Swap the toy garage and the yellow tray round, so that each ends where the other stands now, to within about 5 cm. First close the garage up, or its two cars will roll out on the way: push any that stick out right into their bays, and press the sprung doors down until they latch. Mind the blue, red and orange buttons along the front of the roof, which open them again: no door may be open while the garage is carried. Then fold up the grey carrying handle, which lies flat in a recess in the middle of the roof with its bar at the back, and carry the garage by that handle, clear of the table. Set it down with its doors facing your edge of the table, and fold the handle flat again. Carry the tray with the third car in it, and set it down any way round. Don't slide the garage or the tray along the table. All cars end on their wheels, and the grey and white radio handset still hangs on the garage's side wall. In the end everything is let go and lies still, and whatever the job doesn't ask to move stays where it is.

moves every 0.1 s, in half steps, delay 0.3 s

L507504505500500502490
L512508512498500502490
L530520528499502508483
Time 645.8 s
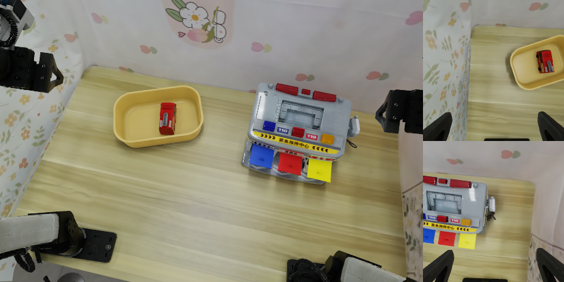C564 R587612315504589546599501490094 L415612339506589546599501485094

L544530542500500512488
L571542557502498516483
L586548565507494519489
L610552563515492522483
L624550561521488523489
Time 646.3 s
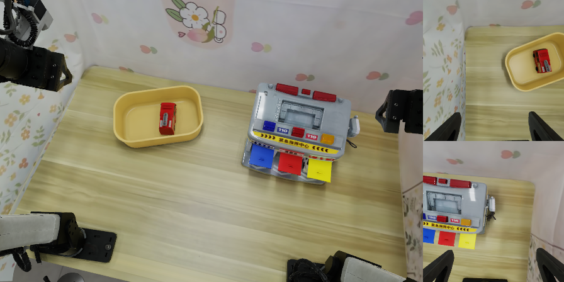C564 R587612315504589546599501490094 L422615342506590544598504479071

L632546548529486520483
L635540540536484515489
L634536518542486510483
L636530505545486506489
L638526487548488499483
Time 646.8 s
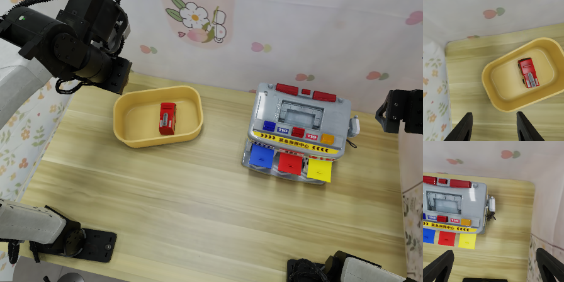C564 R587612315504589546599501490094 L451627349498588548594518471045

L636524477550490495489
L629522458549490489483
L626518446550492485489
L618518431550494479483
L612518420549496475489
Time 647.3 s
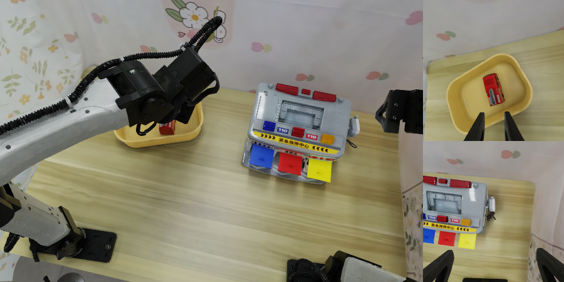C564 R587612315504589546599501490094 L482637342498576565591528470019

L602516407546498469500
L595514398546500465500
L581516388545502461500
L574518381543504458500
L562524378540506452500
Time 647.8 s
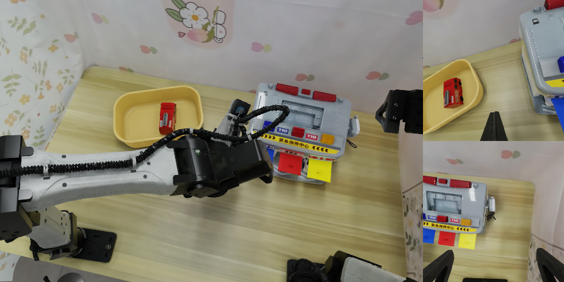C564 R587612315504589546599501490094 L508644321512558580591525468000

L554528377537506448500
L538526426530502453500
L529522474523498460500
L515506524516492470500
L511496549515490478500
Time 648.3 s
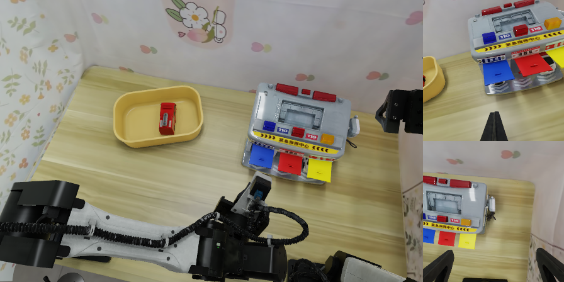C564 R587612315504589546599501490094 L523653292535537586590512458000

L506490546512492486500
L501492536511494492500
L499496520510494497500
L498498512508494499500
L493502511506494501500
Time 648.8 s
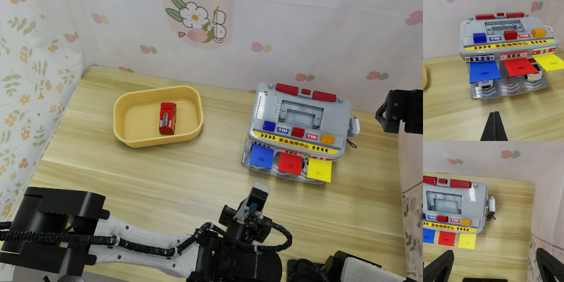C564 R587612315504589546599501490094 L526656294541527587591500458000

L491504511506494503500
L491506511506494503500
L489506512507494505500
L489508512507494505500
L488508512507494505500
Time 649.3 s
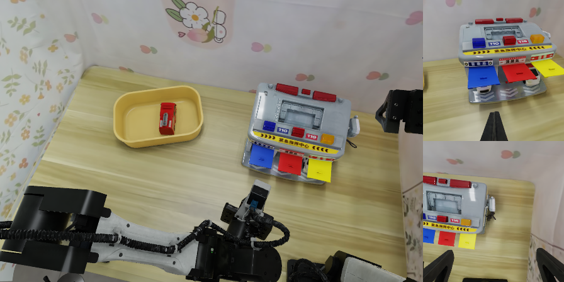C564 R587612315504589546599501490094 L527654294542525587590498457000

L488508512507494505500
L488510512505492505500
L489508512505492503500
L489508512505492503500
L489508512505492503500
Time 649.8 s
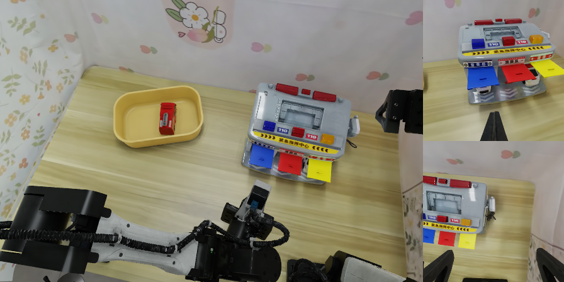C564 R587612315504589546599501490094 L527654294542524587590499457000

L489508512505492503500
L489508512505492503500
L489506510505494503500
L491500507504494501500
L493498505
L494500503
L496500503
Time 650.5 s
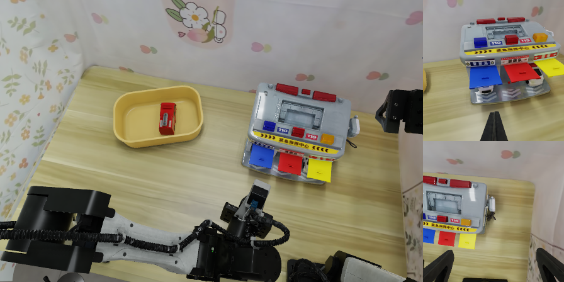C564 R587612315504589546599501490094 L527655295540524588591500459000

L496500503
L496502501
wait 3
L502538512
L505574523500502502500
L508602539
L511608549
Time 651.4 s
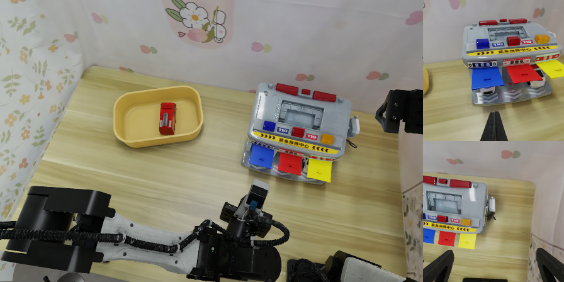C564 R587612315504589546599501490094 L526655296539523589592500460000

L533570576497506492500
L551534602496510488500
L551500594496512486500
L556480567498514486500
L559472534500518486500
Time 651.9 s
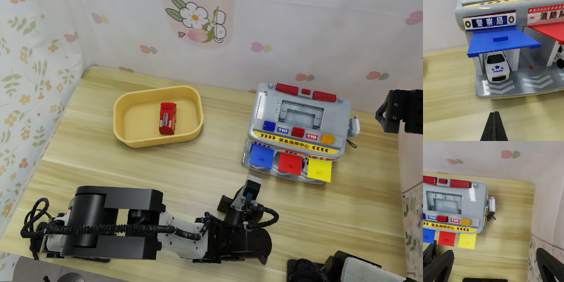C564 R587612315504589546599501490094 L525677308533524591593507465000

L559476520500520488500
L548484511499518490500
L537486507499514492500
L529478476499512492500
L523474448499512492500
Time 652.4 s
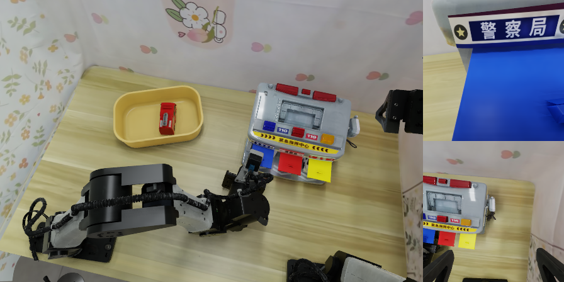C564 R587612315504589546599501490094 L528678322533524591594505465000

L512460412499512492500
L501446379499510492500
L493414376499506492500
L493384390501500490500
L495360434501496490500
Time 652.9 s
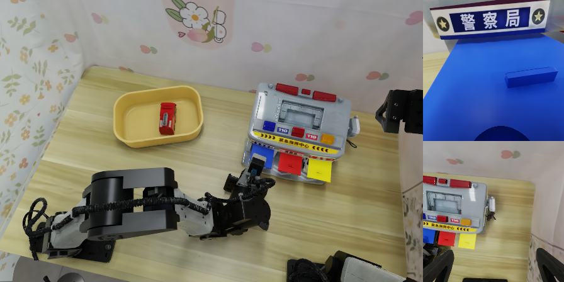C564 R587612315504589546599501490094 L529678316537525590592505461000

L501350465501494492500
L509354507499494494500
L512362529
L511410549
L511452561
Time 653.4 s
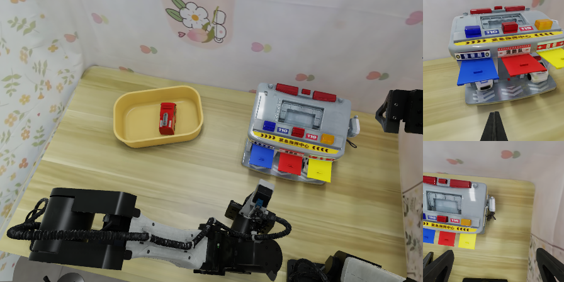C564 R587612315504589546599501490094 L530660298540523589591503458000

L516490556
L527506547498510498500
L533526532497512496500
L534548524497514496500
L528558510497514496500
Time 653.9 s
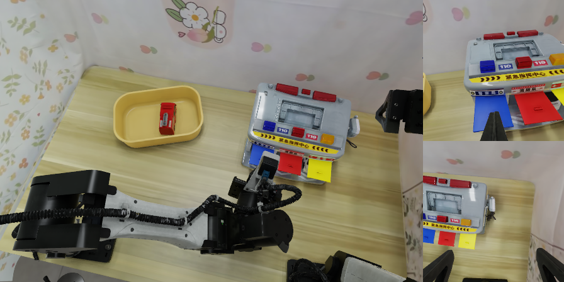C564 R587612315504589546599501490094 L530649309534523591594503465000

L522558501497514496500
L522556495497512494500
L522556497497512492500
L523558507497512492500
L523560517497512494500
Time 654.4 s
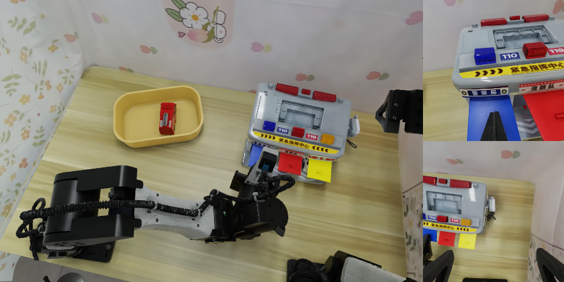C564 R587612315504589546599501490094 L532660315534523591593505464000

L525552531499510494500
L527544537499510492500
L532524538499512492500
L537504537499512490500
L543484530498514488500
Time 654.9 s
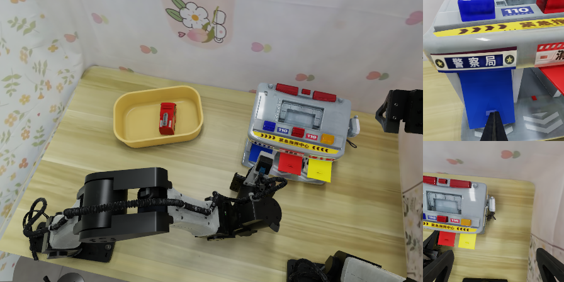C564 R587612315504589546599501490094 L532674319534524591593505464000

L540484529499514490500
L536486515499514492500
L533488507499512492500
L522482457499512492500
L510478412499512492500
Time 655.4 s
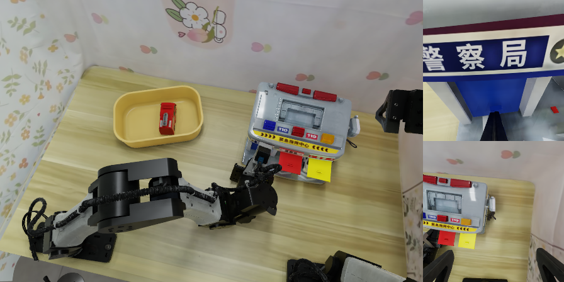C564 R587612315504589546599501490094 L533677326534524591593505464000

L507464374499510492500
L505448350499508494500
L523412361499504492500
L533380386500498488500
L552350426500494488500
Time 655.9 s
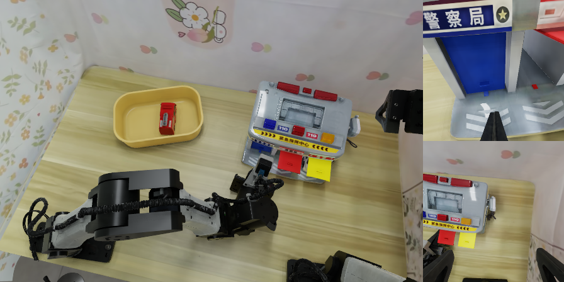C564 R587612315504589546599501490094 L534679315537525589592506460000

L558336456501492490500
L547342491499494496500
L534354513
L516416528
L508468541
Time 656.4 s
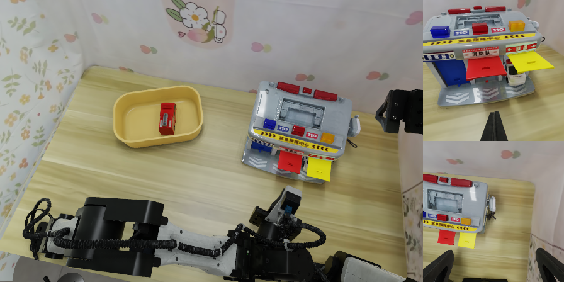C564 R587612315504589546599501490094 L545661294540523589591501458000

L502488532
L504488514
L510488497498508498500
L511490488497510496500
L511488488497510496500
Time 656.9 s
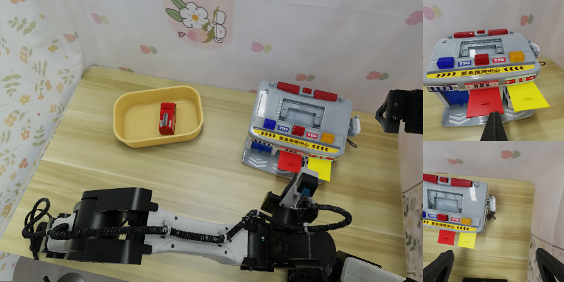C564 R587612315504589546599501490094 L548651301535523591593503463000

L511488488497510496500
L511486488497508496500
L512486488497508494500
L512486488497508494500
L511486488497508494500
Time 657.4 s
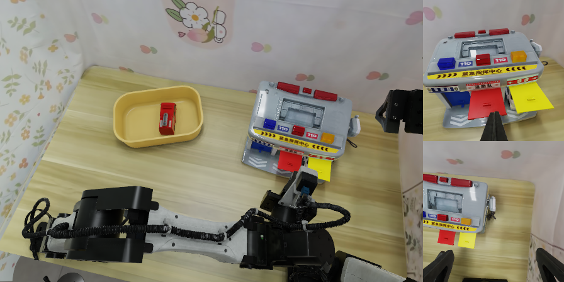C564 R587612315504589546599501490094 L547651301535522591593504463000

L511486488497508496500
L511486488497508496500
L511486488497508496500
L511486488497508496500
L511486488497508496500
L511486488497508496500
L509488493497508496500
L507488495497506496500
L503488495497504496500
L503486495
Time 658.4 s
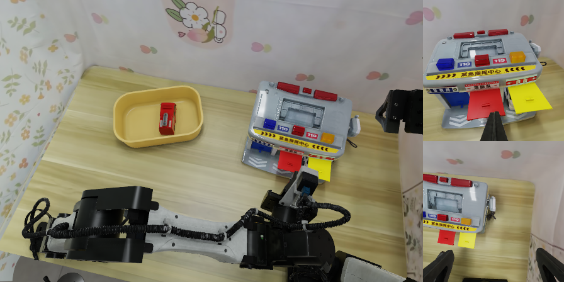C564 R587612315504589546599501490094 L548651301536522590592504462000

L502486498
L502486498
L502486498
L502486498
L502486498
L510488527497506496500
L516488556499508496500
L518508558499508496500
L514526559
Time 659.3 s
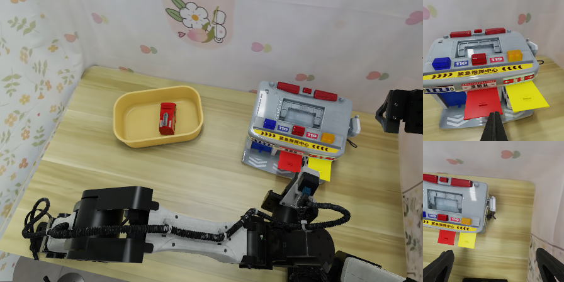C564 R587612315504589546599501490094 L549652301538523589592503460000

L512544531
L513566508
L512588500
L508606503499502506500
L508608513499502506500
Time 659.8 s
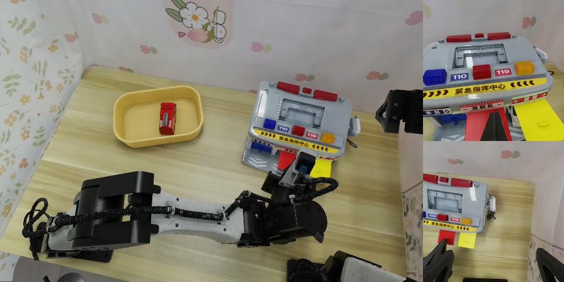C564 R587612315504589546599501490094 L550652311540522589591499459000

L509602521
L513592533
L513586549
L513568553
L517550552
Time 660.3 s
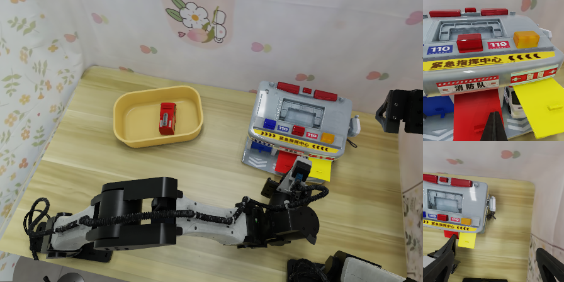C564 R587612315504589546599501490094 L552665311542523588590500457000

L522528543
L524518541
L518518528
L515522518
L499520466
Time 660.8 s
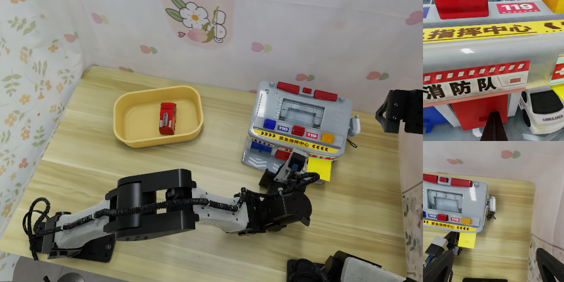C564 R587612315504589546599501490094 L553673320541524588590501457000

L485516419
L492516398500504502500
L502508387502510500500
L551486420501522496500
L583482456501530496500
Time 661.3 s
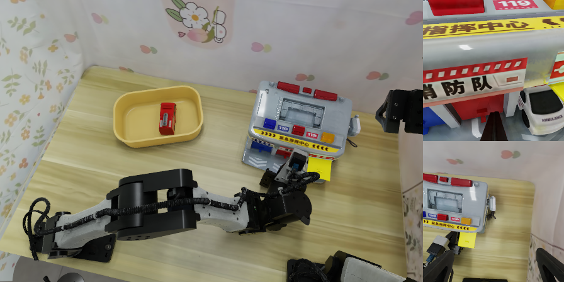C564 R587612315504589546599501490094 L553675316543525587589502455000

L572484510501516494500
L548498542501502496500
L520530558501492504500
L512546559501486508500
L515546552499484508500
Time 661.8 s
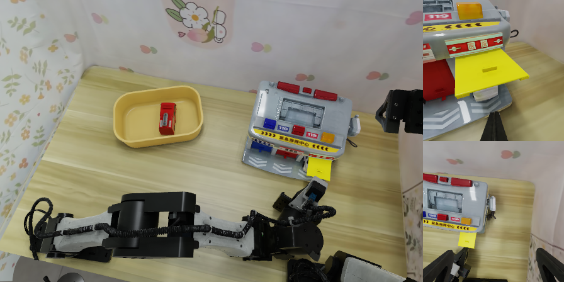C564 R587612315504589546599501490094 L563670302556522580582499443000

L515540546499482508500
L507538533499486508500
L495540525501488508500
L483540494501498510500
L477536467501508508500
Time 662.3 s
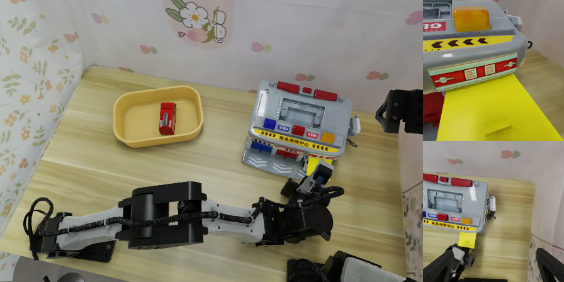C564 R587612315504589546599501490094 L567670311552522583585498448000

L468520428501520508500
L467488396501528504500
L491420380501530492500
L510370382500526484500
L518350423500516484500
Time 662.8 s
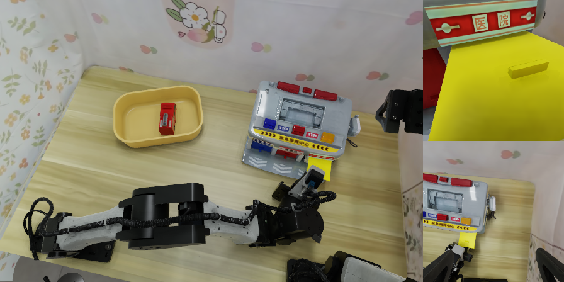C564 R587612315504589546599501490094 L561679308551527582584506446000

L515356462499508492500
L512378500500500502500
L518388526501496504500
L516444540501494504500
L511496551501492506500
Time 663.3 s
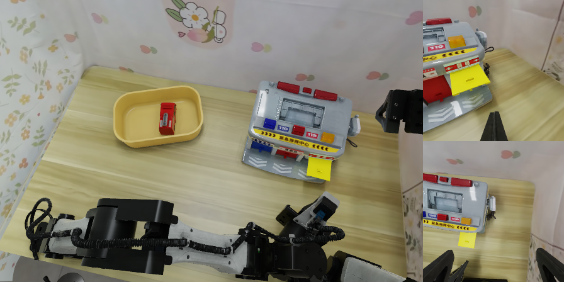C564 R587612315504589546599501490094 L562657288564522573575500434000

L505520538501496508500
L507520521499498506500
L511520505499502506500
L512520500
L512518500
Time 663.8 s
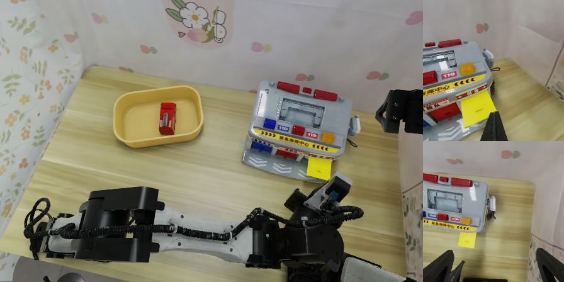C564 R587612315504589546599501490094 L564647295561522576578499437000

L510518501
L510516501
L510516501
L510516501
L510516501
L510516501
L510516501
L506518501
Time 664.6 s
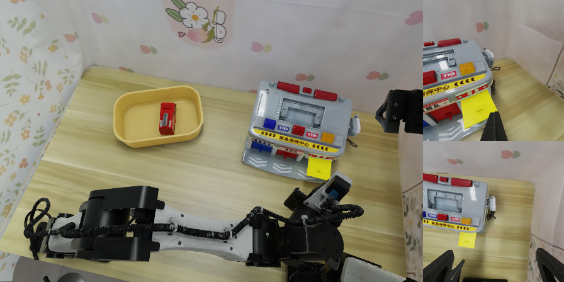C564 R587612315504589546599501490094 L564647295562523575577500437000

L502518502
L502514502
L503512504
L503512504
L503512504
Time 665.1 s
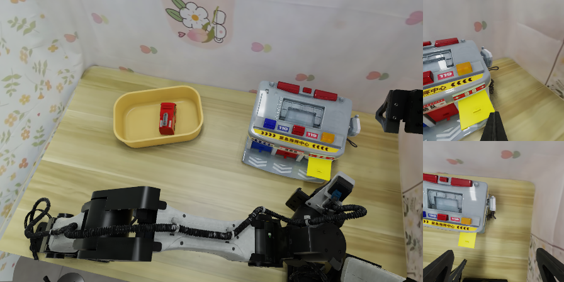C564 R587612315504589546599501490094 L565648295562523575577500436000

L503510504
L503510504
L501512504
L503510504
L501510504
L501510504
L501510504
L509518537500492502500
L518524572500484502500
L517542576500482502500
L507560566501482504500
L498570531501488504500
L499568510500492500500
L500562502501494496500
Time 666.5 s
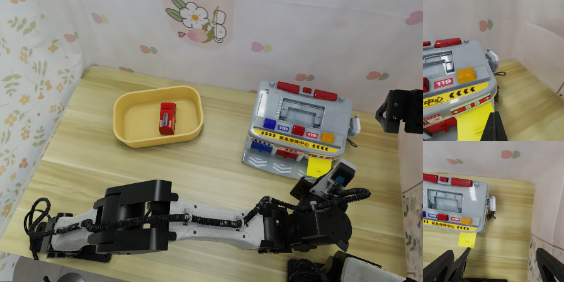C564 R587612315504589546599501490094 L568651304557523579581501441000

L501556504501494492500
L500560514501490490500
L501564524501486492500
L505558534501480492500
L507544548503476490500
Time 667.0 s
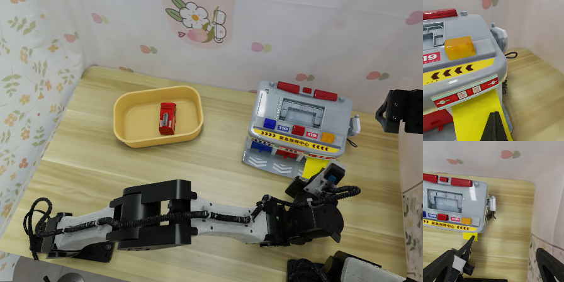C564 R587612315504589546599501490094 L569665308554526580582504443000

L502520558503476490500
L496508561503480492500
L494502557503484494500
L497502553503488495500
L495504537502490498500
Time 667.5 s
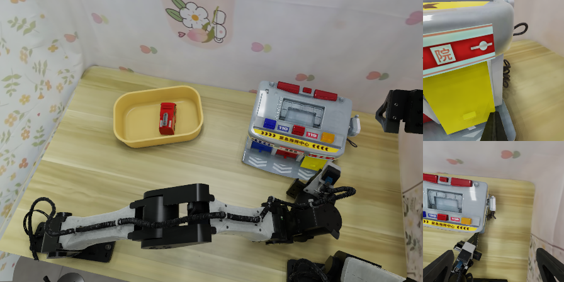C564 R587612315504589546599501490094 L572676312550525583585503447000

L494506527502492500500
L479506479502500502500
L466504432502508502500
L455492395502520502500
L457462369502530500500
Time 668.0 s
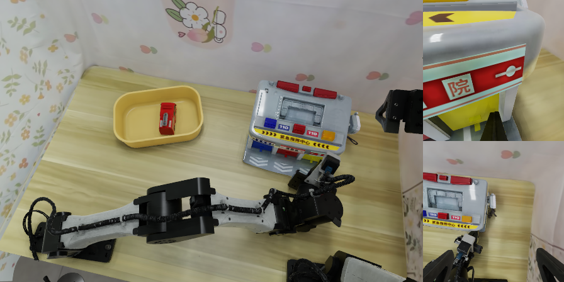C564 R587612315504589546599501490094 L573675317548524584587500450000

R498500500500498498494 L472434389492536513500
R494500501501494496494 L490392429480540519500
R486502504503486490490 L474372459470538530500
R481502507505478481493 L446376475465534541500
R471504508508468473491 L403406473459532552500
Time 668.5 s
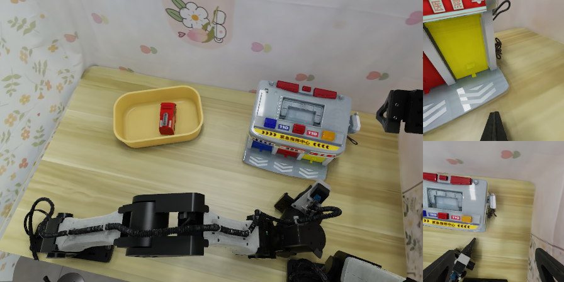C564 R587612315504589546600501490090 L565678299558530575578507437000

R467498509513460464494 L372440463454530561500
R461496513516454457491 L338456470448524564500
R458496520520452453494 L315456479444516564500
R459500524519450451491 L307458521445498556500
R459500528519450449493 L309462553450486549500
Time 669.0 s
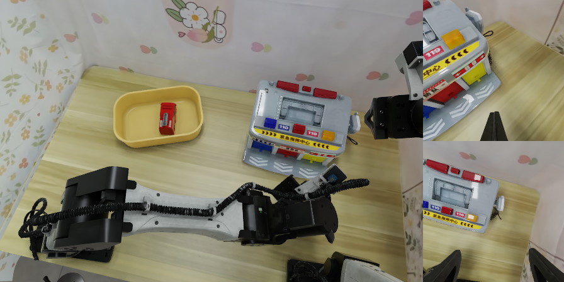C564 R580614316504587548599491508076 L555654295562558553561508421000

R462500532521452449490 L322470585457474538514
R461500536523452448494 L332478598460466532506
R463502536523452450491 L342480601465462523507
R465502539525452450494 L350476600468462517500
R467504541526450452491 L349472592471460510511
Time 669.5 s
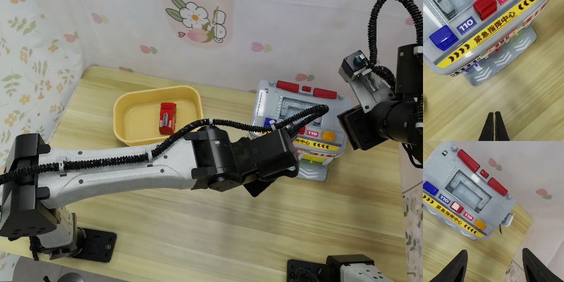C564 R568618319506582557584465541061 L524647307537586535564503424005

R466506543526450452494 L349468588473460508508
R468508547526450452490 L343470576474458504512
R468510549528450454493 L342472569474458502508
R477514550527454460491 L336478551474458500512
R481516551525460464494 L332482542473456498508
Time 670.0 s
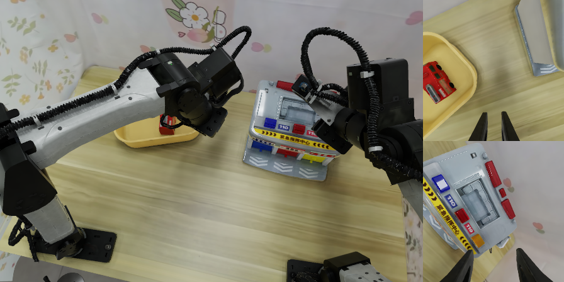C564 R558624324506576565554443562048 L495647334516595525586499449017

R487516552522468473491 L330488526473454496511
R487520552521476479493 L330494512473452494507
R492526547516484488495 L339512490472454490511
R494532543511490492500 L349532473470456488508
R499526536510494497500 L391552457474466489500
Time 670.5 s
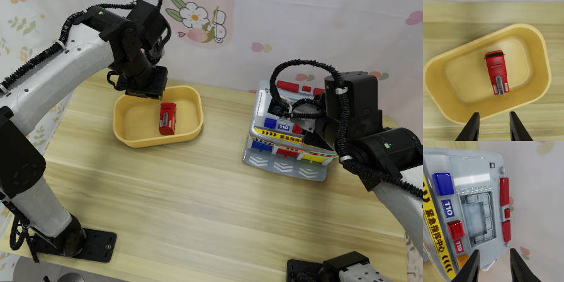C564 R555632331504569572523429567033 L461648352509599515598494484035

R500520532508496499500 L429560453480476489500
R502514526508498501500 L474548459491490491500
R499510520506498501500 L500530474501498492500
R498506514 L508506487507502493500
R500504512 L507492491507502495500
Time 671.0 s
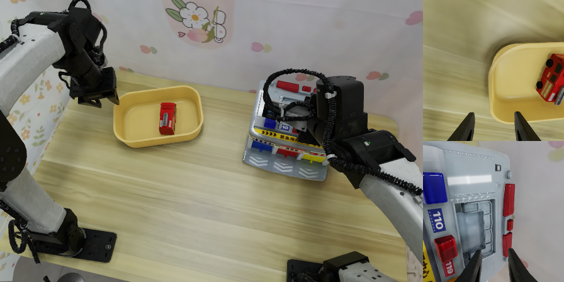C564 R554638336503566575516426565030 L433658351510600499598491516044

R499504508 L507488489505502495500
R501506508 L506488485
R501508506 L506488483
R501508506 L505488481
R501508506 L503488481
